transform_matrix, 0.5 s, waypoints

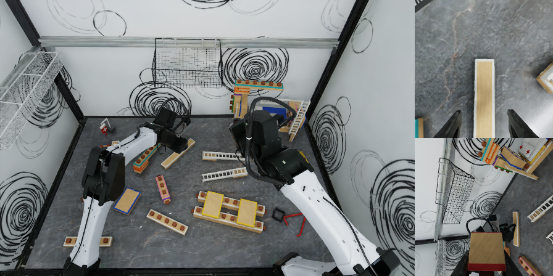R 353 -151 365, 88 22 -42, -32 -38 -87, 31. L 529 51 59, 42 -34 -84, -64 -77 -1, 52. Camera -131 -49 897, 64 -2 -77, -1 -100 1
right matrix: 0.352 -0.320 0.880 0.353 -0.899 -0.376 0.223 -0.151 0.260 -0.870 -0.420 0.365; gripper: 0.031
left matrix: 0.639 -0.643 0.421 0.529 -0.546 -0.765 -0.340 0.051 0.541 -0.013 -0.841 0.059; gripper: 0.052

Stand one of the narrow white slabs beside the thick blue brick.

right matrix: 0.351 -0.320 0.880 0.353 -0.900 -0.375 0.222 -0.150 0.259 -0.870 -0.420 0.365; gripper: 0.000
left matrix: 0.658 -0.649 0.382 0.530 -0.560 -0.761 -0.328 0.047 0.504 0.002 -0.864 0.019
